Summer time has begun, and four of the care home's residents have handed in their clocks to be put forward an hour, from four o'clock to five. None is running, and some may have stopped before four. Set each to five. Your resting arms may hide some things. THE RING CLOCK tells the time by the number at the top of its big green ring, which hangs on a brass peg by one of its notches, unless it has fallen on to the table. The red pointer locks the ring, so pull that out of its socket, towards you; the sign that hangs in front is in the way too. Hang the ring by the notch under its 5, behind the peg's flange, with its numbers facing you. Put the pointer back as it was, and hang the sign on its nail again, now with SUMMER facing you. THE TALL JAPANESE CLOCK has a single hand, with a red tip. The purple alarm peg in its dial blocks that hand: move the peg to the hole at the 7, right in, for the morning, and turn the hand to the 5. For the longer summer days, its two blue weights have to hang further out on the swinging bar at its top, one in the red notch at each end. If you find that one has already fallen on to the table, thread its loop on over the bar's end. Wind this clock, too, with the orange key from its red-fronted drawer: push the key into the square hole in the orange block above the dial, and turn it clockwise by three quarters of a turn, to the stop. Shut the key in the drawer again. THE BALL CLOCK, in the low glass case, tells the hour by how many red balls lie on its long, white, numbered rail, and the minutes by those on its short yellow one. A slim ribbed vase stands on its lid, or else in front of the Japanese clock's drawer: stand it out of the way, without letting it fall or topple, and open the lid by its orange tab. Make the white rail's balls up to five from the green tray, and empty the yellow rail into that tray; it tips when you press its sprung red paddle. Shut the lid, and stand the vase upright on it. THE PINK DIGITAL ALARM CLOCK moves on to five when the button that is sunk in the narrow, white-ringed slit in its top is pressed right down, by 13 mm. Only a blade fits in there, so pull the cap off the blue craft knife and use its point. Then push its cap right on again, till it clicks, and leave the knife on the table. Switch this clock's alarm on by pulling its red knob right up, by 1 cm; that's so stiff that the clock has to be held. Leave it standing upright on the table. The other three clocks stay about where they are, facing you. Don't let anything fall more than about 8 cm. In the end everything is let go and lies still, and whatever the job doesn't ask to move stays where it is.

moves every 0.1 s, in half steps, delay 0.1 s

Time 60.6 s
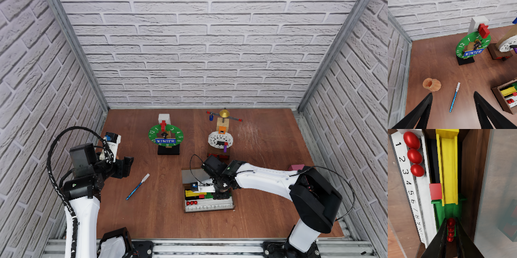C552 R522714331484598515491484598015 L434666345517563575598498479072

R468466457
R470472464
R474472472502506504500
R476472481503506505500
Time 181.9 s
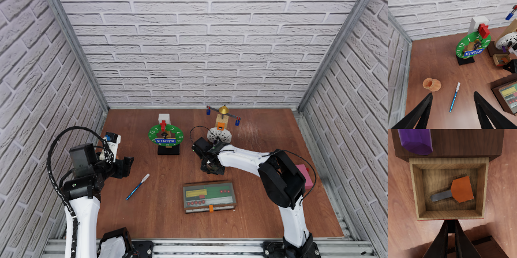C552 R522719360504596528598502478011 L434666345517563576598498479073

R500498480489500501500
R502498484490500500500
R503498490493500499500
R503498492
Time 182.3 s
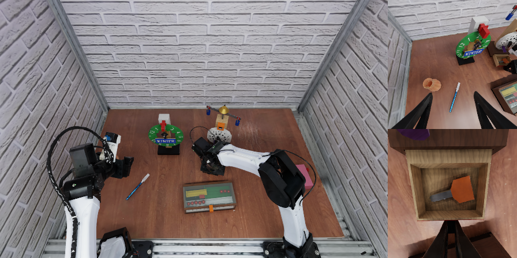C552 R521719358503597523598502479011 L434666345517563576598498479073

hold
R503498502
R503498505
R502498507
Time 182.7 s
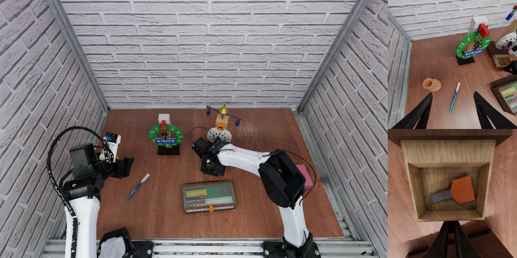C552 R521719357503598521598502479011 L434666345517563576598498479073

R502498507
R501498506
R501498506
R501498506
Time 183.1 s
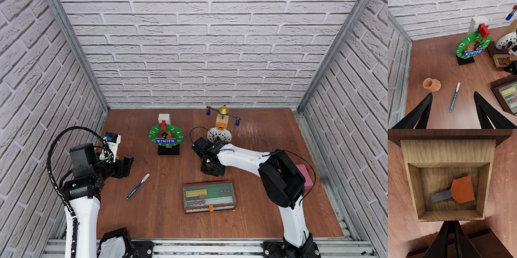C552 R521719357503598521598501479011 L434666345517563576598498479073

R502498504
R501498506
R503498500503498500500
R504498495
R505498491503496500500
R506498487503494500500
R509498482503492500500
R510498477503492500500
R509498479501492498500
R509498482
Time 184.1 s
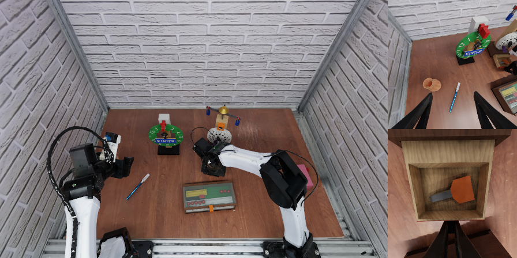C552 R522719357502597523598503480011 L434666345517563576598498479073

R508498483
R509498482
R508498483
R508498483
R508498483
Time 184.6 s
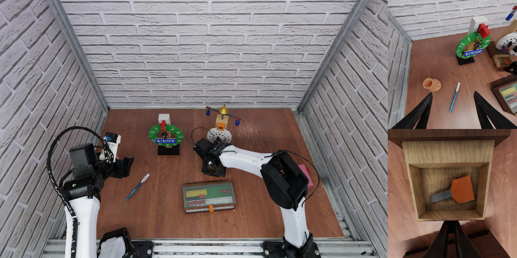C552 R522719356502597523598503481011 L434666345517563576598498479073

R505498484
R503498487
R501498488
R499498489
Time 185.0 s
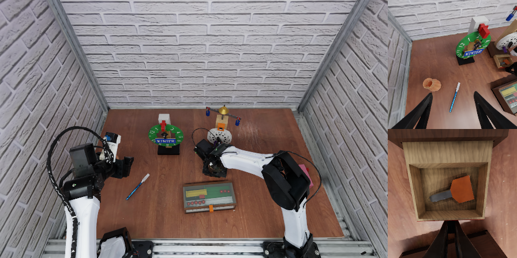C552 R523719356502597524598502483011 L434666345517563576598498479073

R500498490
R500498490
R497498490
R499498492
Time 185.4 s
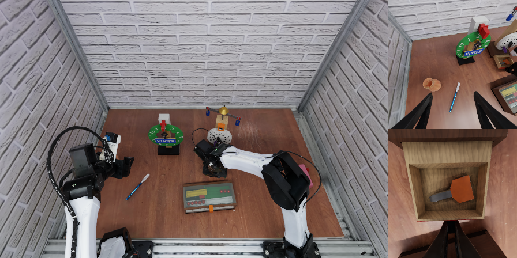C552 R523719356503597524599501483011 L434666345517563576598498479073

R498498493
R499498494
R498498496
R498498496
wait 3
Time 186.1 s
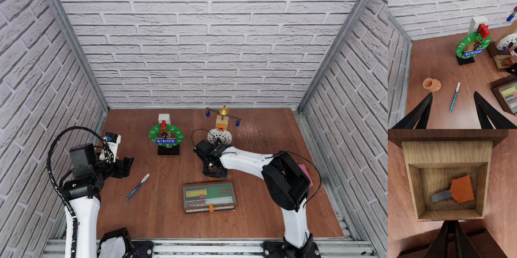C552 R523719355503597523599501483011 L434666345517563576598498479073

hold
hold
hold
hold
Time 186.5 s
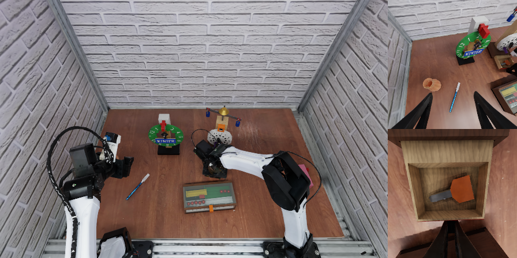C552 R523719354503597522598501483011 L434666345517563576598498479073

hold
R500498500
R502498494502498501500
R503498490
R504500488502496501500
R502500491504494501500
R501500496504494501500
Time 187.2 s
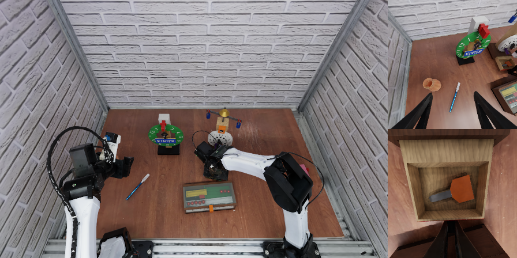C552 R524719351503598521599501484011 L434666345517563576598498479073

R499498502504494501500
R497498508504496501500
R497498510507496501500
R497498510507496501500
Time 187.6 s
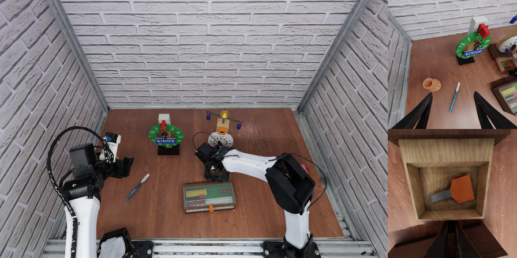C552 R525719350503598521599501484011 L434666345517563576598498479073

R497498510507496501500
R496498512507496501500
R496500512506496499500
R496500512504496501500
R494500511
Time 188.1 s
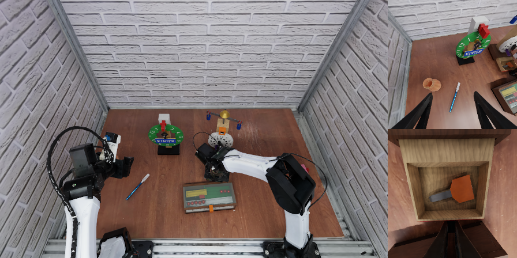C552 R525719350503598521599501485011 L434666345517563576598498479073

R494500511
R494500511
R494498511
R495500509
R495500509
R497500508
R497500508
R497500508
R497500508
R497500508
R497500508
R497500508
R497500508
R497500508
R497500508504500501514
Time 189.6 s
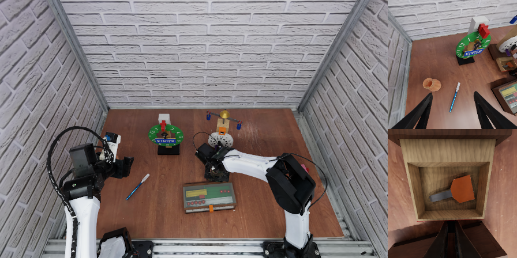C552 R525719350502598521599500486011 L434666345517563576598498479073

R497500508504500501514
R500500503502504501509
R508502493497506498500
R508502493497506498500
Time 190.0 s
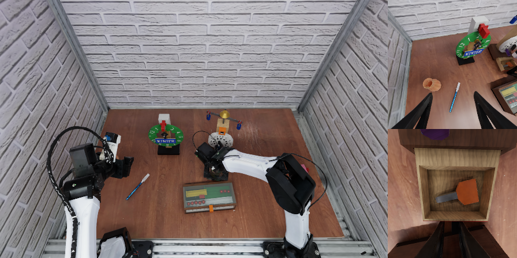C552 R523719352500597524599502489024 L434666345517563576598498479073

R508502493497506498500
R507482488497506498500
R506462482
R504454485497494498500
R506454489495486496500
R508470496493470492500
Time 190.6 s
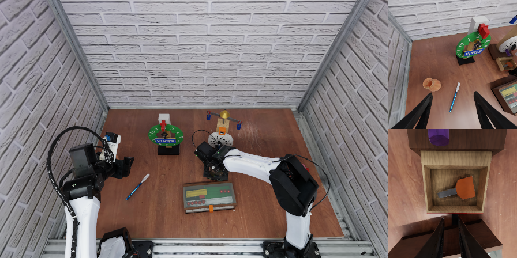C552 R523714351499597525599504489024 L434666345517563576598498479073

R508484499490456490500
R511492499489448489500
R510494500486442489500
R509496502486442489500
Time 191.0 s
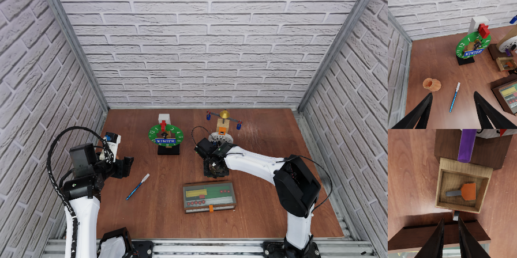C552 R522711352498597524599499510024 L434666345517563576598498479073

R506496502486440489500
R506502499484438488500
R507508498483438486500
R507514498481438488500
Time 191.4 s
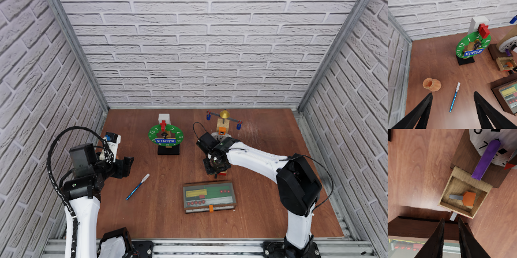C552 R522707355495597522593496537024 L434666345517563576598498479073

R508520496480438487500
R509520495480438487500
R507518495480436487500
R507518495480436487500
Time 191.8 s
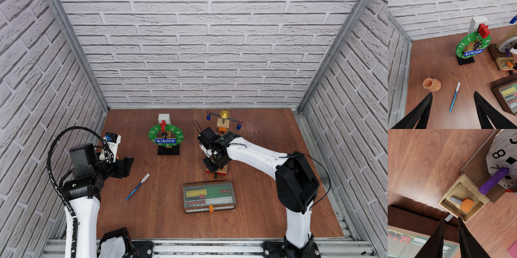C552 R522706357495598519578493562024 L434666345517563576598498479073

R507518495480438487500
R509520492480438487500
R510520490478438485500
R510518490477438487500
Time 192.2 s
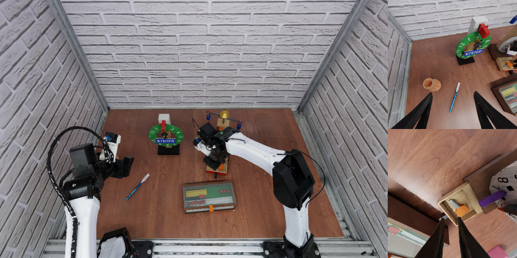C552 R522704360495599515557490581024 L434666345517563576598498479073

R509518492477438487500
R510518490477438487500
R511520489477438487500
R511520489477438487500
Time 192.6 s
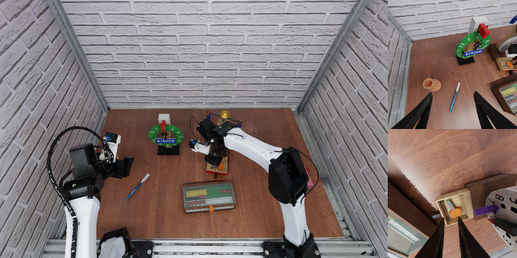C552 R521703362496599512531490594024 L434666345517563576598498479073

R513520487477438487500
R513520487474438487500
R513522487474440487500
R512532481476454489500
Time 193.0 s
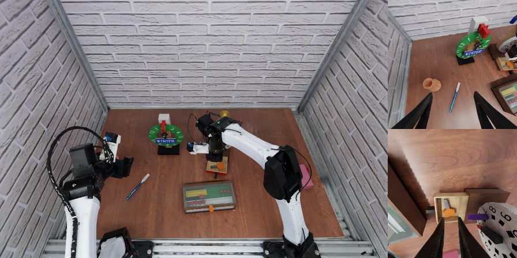C552 R521701365499600510503490600024 L434666345517563576598498479073

R514540476476470491500
R515546471478482493500
R513548474479488494500
R514550476478492495500
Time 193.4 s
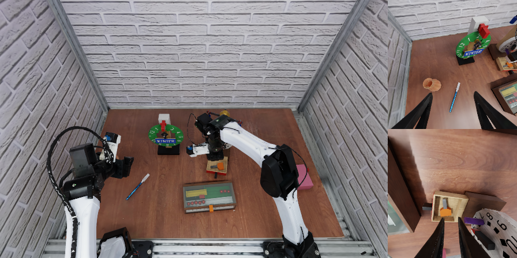C552 R521702365500600508491492599024 L434666345517563576598498479073

R513546477480494497500
R510542477480496497500
R509540479481498498500
R509538479481500498500
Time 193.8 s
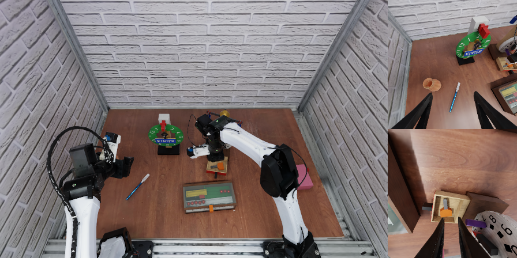C552 R522704365501600507489493599024 L434666345517563576598498479073

R509538479481500498500
R510534480482500496500
R508520483487500497500
R506506487494500498500
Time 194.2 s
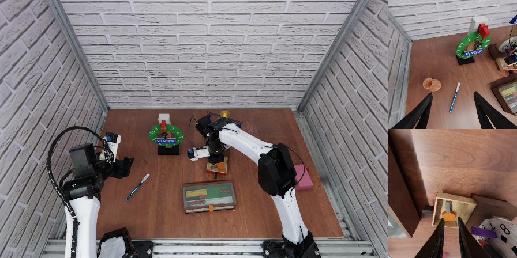C552 R523709363501600501489500599025 L434666345517563576598498479073

R503498490
R502496494
R500492500
R499490502
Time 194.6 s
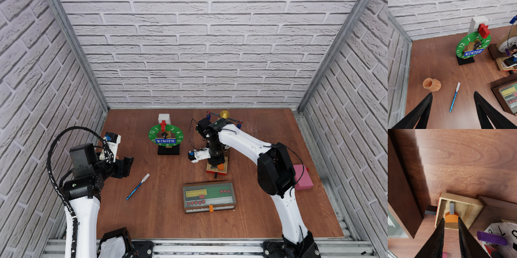C552 R523710362502600498489502599025 L434666345517563576598498479073

R498490503
R498490503
R498490503
R498490503
R499490504
R499490504
R499508504
R499522504
R499530504
R499534504
R497532508
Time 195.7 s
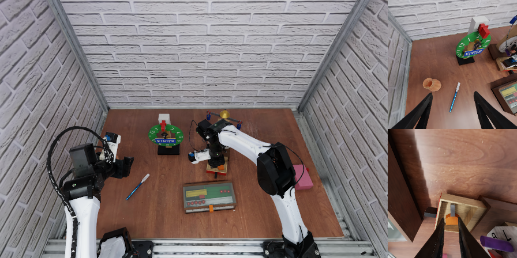C552 R524712361503600498489502599025 L434666345517563576598498479073

R497530508
R498526506
R499526504
R499528504
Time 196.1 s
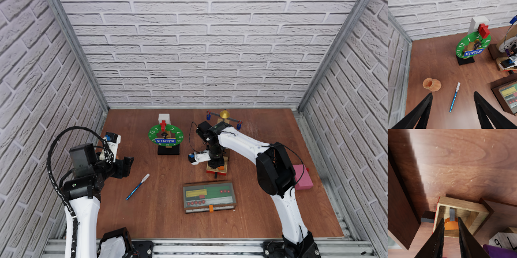C552 R523714362502600499489501599025 L434666345517563576598498479073

R500532503
R500532500
R500528500
R499524502
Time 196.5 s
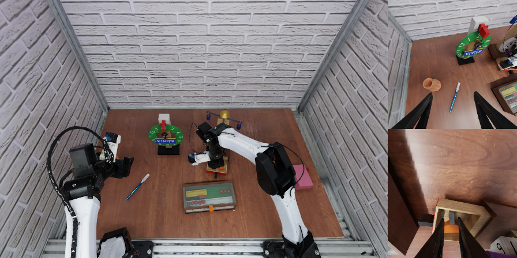C552 R523716362501600500489500599025 L434666345517563576598498479073

R500522503
R502522501
R503522500
R501522498
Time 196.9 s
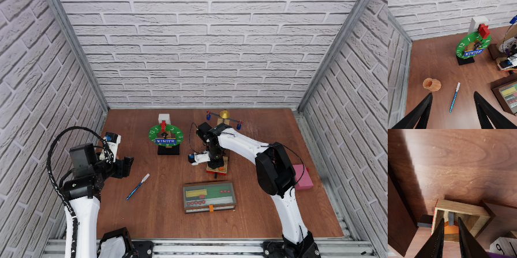C552 R523716362501600500489500599025 L434666345517563576598498479073

R501520498
R503516500
R503514500
R504514498
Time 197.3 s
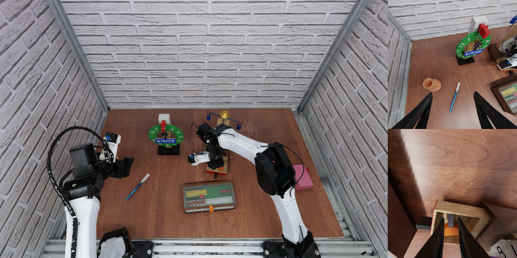C552 R523717362501600501489499599025 L434666345517563576598498479073

R502510497
R501506498
hold
hold
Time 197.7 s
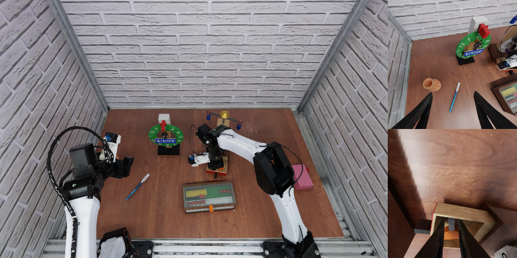C552 R523719362502600500489501599025 L434666345517563576598498479073

hold
R500498500500502500495
R500498500499502502495
R500498500499502502490
R500498500500502500490
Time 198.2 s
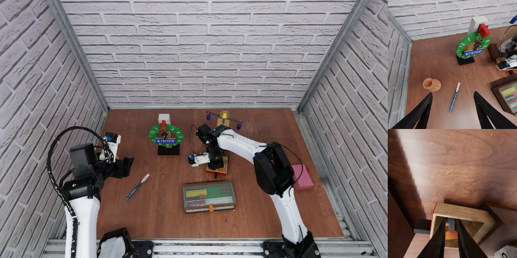C552 R523719362502600500489501599017 L434666345517563576598498479073

R498498499500500500492
R498498499499500502494
R500498500500500500495
R500498500500500500495
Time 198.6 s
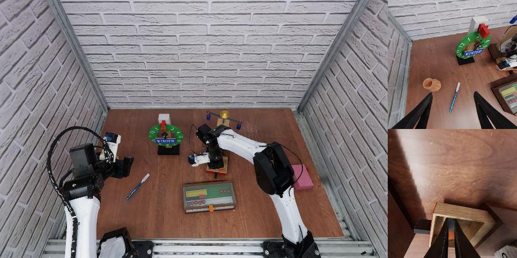C552 R523719362502600500489501599010 L434666345517563576598498479073

R500498500500500500495
R500498500500500500505
hold
hold
hold
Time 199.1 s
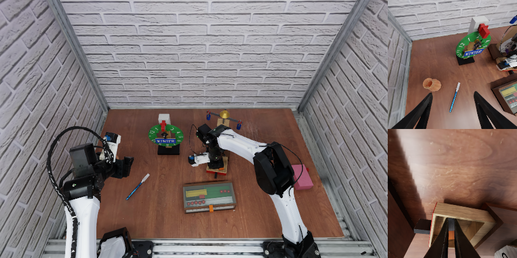C552 R523719362502600500489501599010 L434666345517563576598498479073

R500484500 L529504495508502506500
R500468500 L559506490514504511500
R500454500 L580508486522506515500
R499458502 L552500492521498512500
R501450498499504502500 L540500501521490512495
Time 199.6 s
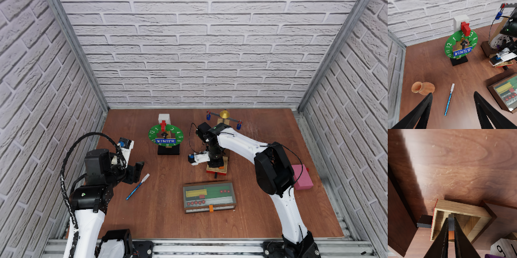C552 R523715362502600499489501599010 L448668342522558578595506469073

R502442497498506503500 L543498503524488511495
R501432496498508503500 L561504500527492514495
R502444494498508503500 L539498503524488511500
R506448489495514506500 L531490506528484509495
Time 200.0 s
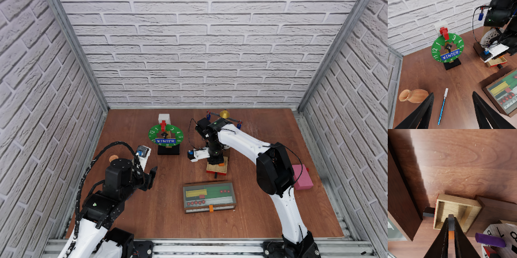C552 R523708363502600499491501600010 L461670339524553581592516463067

R506452487493522509500 L537488508529482508500
R504444488492528514500 L557494502531488512500
R502444494496526515500 L539494505527486508500
R499440494496526515500 L535490510528484507500
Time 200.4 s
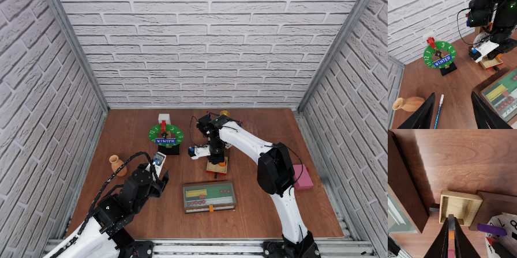C552 R524706361500600494502506600010 L472671337523545586589526462063

R499436492496528515500 L542488508531484506500
R498428493496530518500 L564490500532492508500
R498436493498526516500 L548492500526490505500
R501436493498526516500 L544486502529490505495
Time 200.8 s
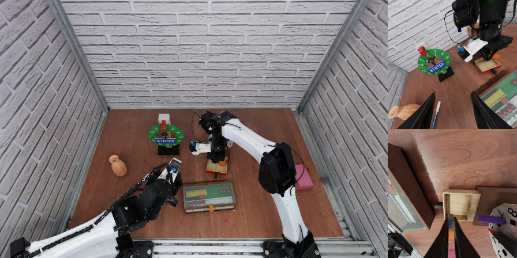C552 R524701360496599490515510598010 L483673336521538590586536464063

R499438492498528516500 L551482500531492506495
R499436492496530518500 L568486495532496508500
R498440493499526517500 L551488497528494507500
R497440495499526517500 L549488496528494507500
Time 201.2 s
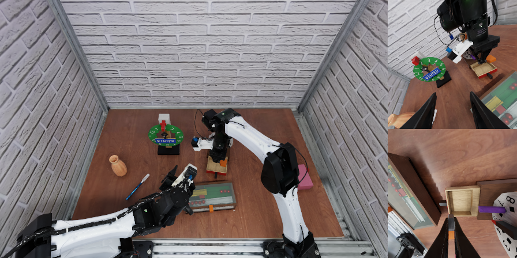C552 R524698359491599488527514595010 L494675335522529593582546467059

R497442495499528517500 L555480495530496504500
R496442492498532519500 L571486490531500506500
R498448493499526517500 L555486492526498505500
R499450492498526516500 L555480492526498503500
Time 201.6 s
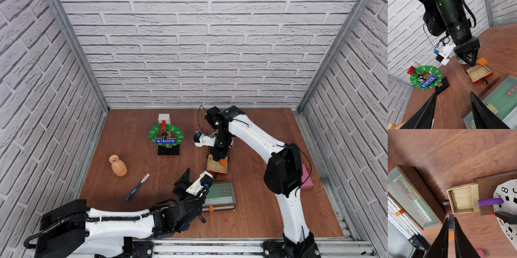C552 R524694359485598487539517591010 L505677333523519595578555470059

R499458492496528518500 L563474491529498502500
R500460490494530518500 L578478488529502505500
R499464492498526516500 L564476490524500501500
R497458495498532519500 L548466497521500496500
